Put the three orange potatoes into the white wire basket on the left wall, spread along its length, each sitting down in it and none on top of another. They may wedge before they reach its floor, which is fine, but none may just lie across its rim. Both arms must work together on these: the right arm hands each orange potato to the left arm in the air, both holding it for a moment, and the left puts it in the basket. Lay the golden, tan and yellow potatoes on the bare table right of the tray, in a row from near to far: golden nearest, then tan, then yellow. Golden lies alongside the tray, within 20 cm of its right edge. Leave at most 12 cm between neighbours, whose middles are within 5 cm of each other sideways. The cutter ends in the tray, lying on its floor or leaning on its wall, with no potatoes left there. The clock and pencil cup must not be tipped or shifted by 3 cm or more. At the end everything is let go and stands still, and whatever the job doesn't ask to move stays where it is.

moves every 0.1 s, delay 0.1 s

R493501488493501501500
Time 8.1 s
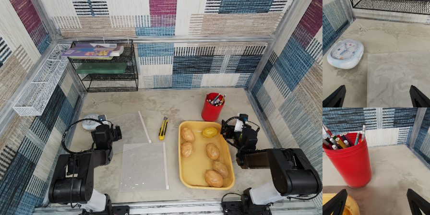C550 R596693385502524597600508496094 L430700380479548585597501523095

R487501476485502501500
R482501466480503502500
R482505461475504502500
R486517459470506502500
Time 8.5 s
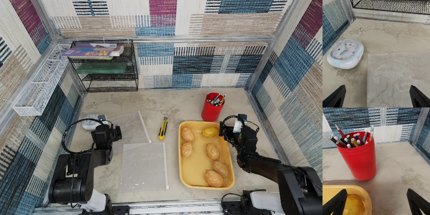C550 R589688377499533594599510497094 L430700380479548585597501523095

R489523457467507501500
R490524454466508500500
R491521452467508500500
R491517451468508500500
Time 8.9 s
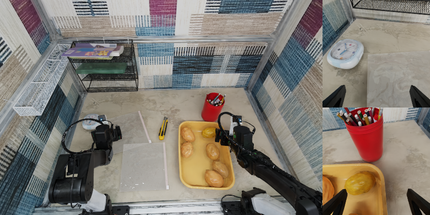C550 R582692366499559581599510494094 L430700380479548585597501523095

R492514450470508500500
R492511450471509499500
R492509450472509499500
R493508450472509498500
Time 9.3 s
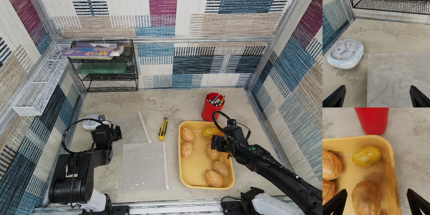C550 R575694353499578562599510489094 L430700380479548585597501523095

R494507450472508498500
R493506450472508498500
R491505450472507499500
R489504449472507500500
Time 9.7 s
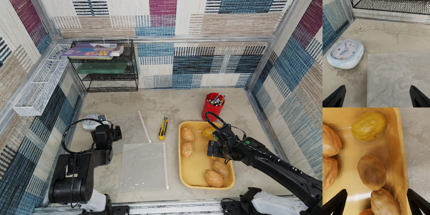C550 R569696340501592540598506483094 L430700380479548585597501523095

R488503448472507500500
R494501461479506499500
R495500464480505499500
R496499466482505499500
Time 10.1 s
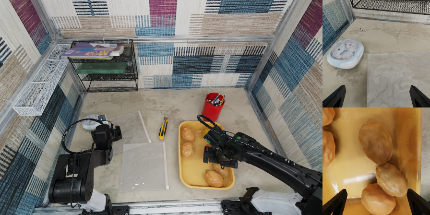C550 R565697329502598519598503478094 L430700380479548585597501523095

R493498467483504500500
R496497474487503499500
R498497477488503499500
R499497480489502499500
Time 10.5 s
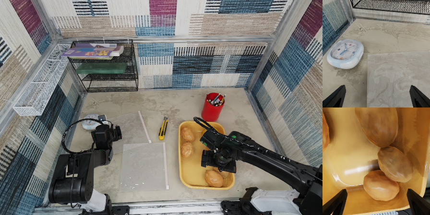C550 R562697323500600507597501476094 L430700380479548585597501523095

R499497480489502498500
R499496482490501498500
R499496483491501498500
R500496483492501498500
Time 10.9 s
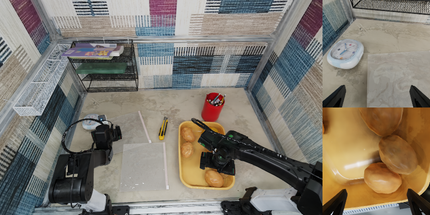C550 R560697319500600499597500475094 L430700380479548585597501523095

R500496483492501498500
R501496484492501498500
R502496488494501498500
R504496491495501497500
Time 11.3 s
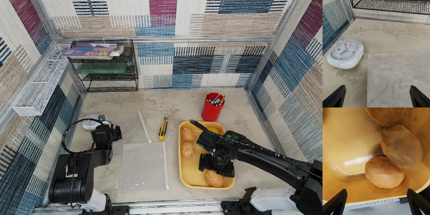C550 R559698317499600494597500474094 L430700380479548585597501523095

R505495492496500497500
R505495493497500497500
R505496493497500497500
R505497494497500497500
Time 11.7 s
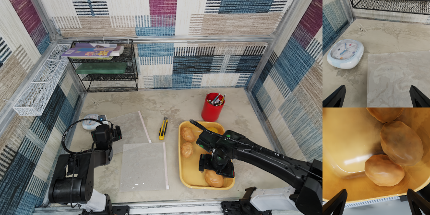C550 R559697316499600493597499474094 L430700380479548585597501523095

R504498495
R502499497
hold
hold
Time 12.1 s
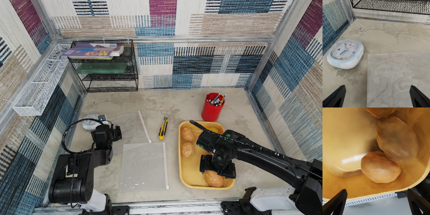C550 R560696314502600491597496474094 L430700380479548585597501523095

hold
hold
R503507494495498501500
R506514486490497502500
R507524487490497502500
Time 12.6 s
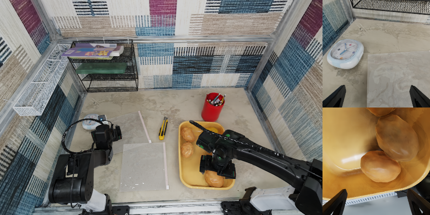C550 R560697313501599488597496475094 L430700380479548585597501523095

R507531491492497501500
R503534499496498501500
R499535504
R498535506501499503500
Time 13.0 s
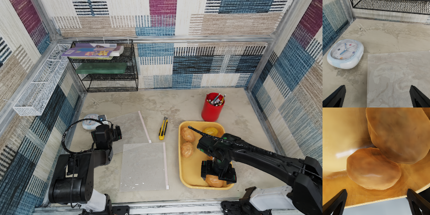C550 R562706310503598480597492477094 L430700380479548585597501523095

R499533507502499503500
R499529508502499503500
R498525508502499503500
R499523507502499503500
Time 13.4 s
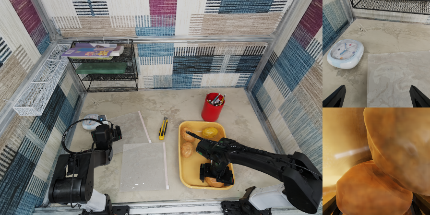C550 R562714311502598480597493477094 L430700380479548585597501523095

R500521505
R501516503
R500511503
R501507502
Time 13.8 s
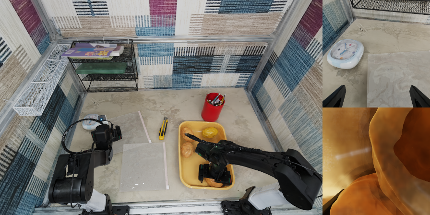C550 R561718312501598481597495478094 L430700380479548585597501523095

R502506501
R503506500500500500460
R503506500500500500460
R503505500500500500460
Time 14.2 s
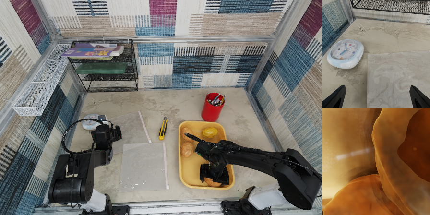C550 R561718312500598481597495478080 L430700380479548585597501523095

R503504500500500500460
R503504500500500500460
R503504499500500499460
R503504499
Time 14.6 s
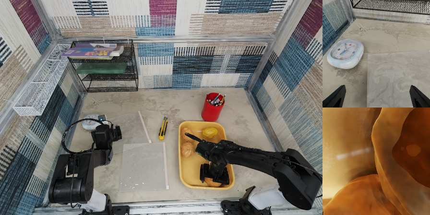C550 R561718312500598481597496478079 L430700380479548585597501523095

R503504500
R503489499
R503474499
R503461499
R501450501501500500490
R501447500501500501490
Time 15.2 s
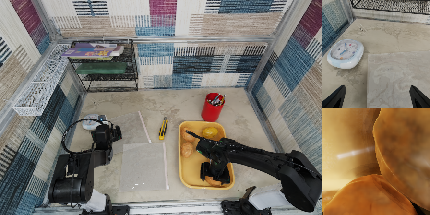C550 R560711313498598482597498478079 L430700380479548585597501523095

R504453496
R499457497499500504490
R492458500499500508490
R481461506500501516490
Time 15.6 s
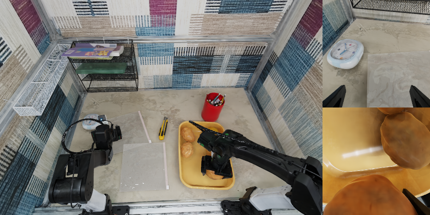C550 R558699315494599484597502477079 L430700380479548585597501523095

R472464511501500521490
R467469513502500525490 L509490495499508498500
R462470515503500527490 L518481490498516496500
R457469518505500529490 L527472485497523494500
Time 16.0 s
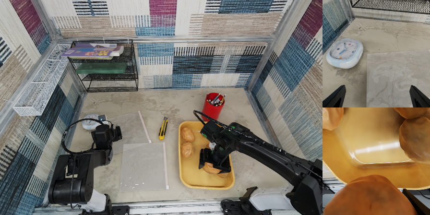C550 R551692319475596484595520475079 L432698379484549586598499519095

R454466521507500531490 L530470483496526494500
R452464523507500532490 L534475482494528494500
R452462525508500533490 L536477482492530494500
R451460526508500534490 L536476481492530494500
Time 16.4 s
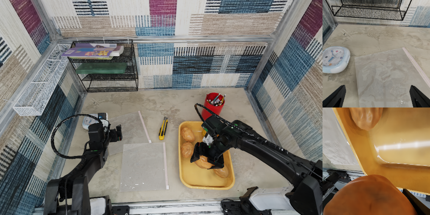C550 R540686324452587486586543474079 L439687374508549587600493495095

R451459526508501534490 L536475479493531494500
R451459526508501534490 L537474478494531494500
R451460525507501534490 L538474476494531493500
R452462524507501534490 L538472476494531493500
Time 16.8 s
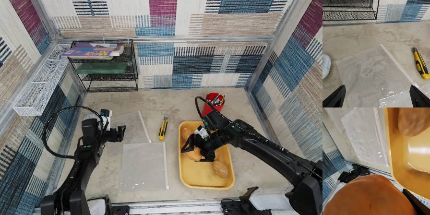C550 R527678331430571492570567476079 L448679370533552578594486469095

R453462524506500533490 L537470475495531493500
R453460525507500534490 L536469474495531492500
R452457525507500534490 L536471473494531492500
R453456523508500535490 L536473472493531492500
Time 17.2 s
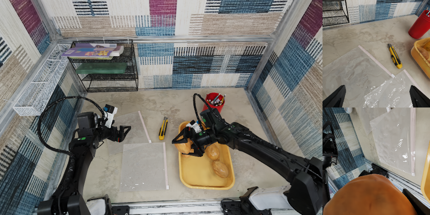C550 R516674338413550497549584476079 L457669365556552564581479445095

R453452523509499535490 L536474471493531491500
R453450521510499536490 L536472469494531491500
R454446520510499536490 L536471469494531490500
R467452512510498529490 L528479474495523492500
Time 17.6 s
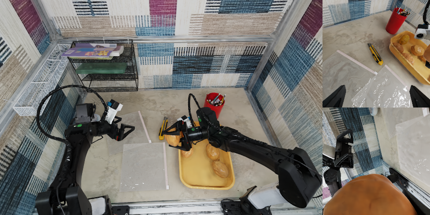C550 R503669346403526500525594476079 L465660360574551544563472427095

R471451509510498527490 L526480474495521492500
R475452507510499526490 L524481474495519493500
R474456507510499525490 L524477478496520492500
R481463504509499520490 L518482482497515493500
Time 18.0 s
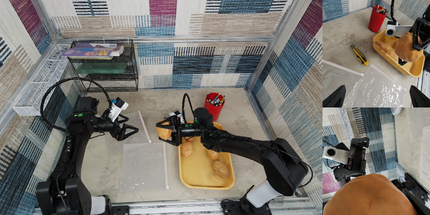C550 R495663349400507501507597479079 L472655356582549528547467418095

R485462504509500518490 L515485482497513493500
R487459503509500518490 L513486483497511494500
R486461504509500517490 L514483485498511494500
R486464504508500516490 L513484487498510494500
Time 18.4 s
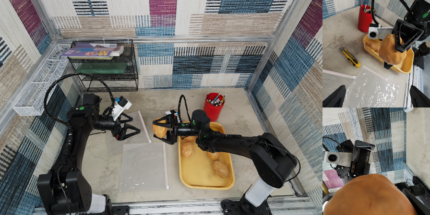C550 R491661351400497500497598480079 L474653353586547519538465414095

R488464503508501515490 L512486487497509494500
R489464503508501515490 L511487488497509494500
R489464502508501514490 L511486489497508494500
R489466503508501514490 L510486489497508494500
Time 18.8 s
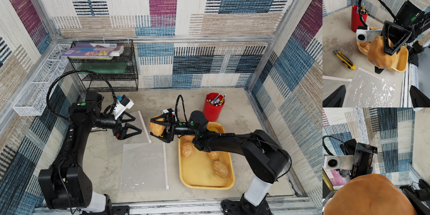C550 R488658353400490501491598481079 L477651352588546513532464412095

R492469501508501512490 L508488490497506495500
R495471500507501510490 L506490491498504495500
R497473498507501508490 L505491492498503496500
R497474498506501508490 L505491493498503496500
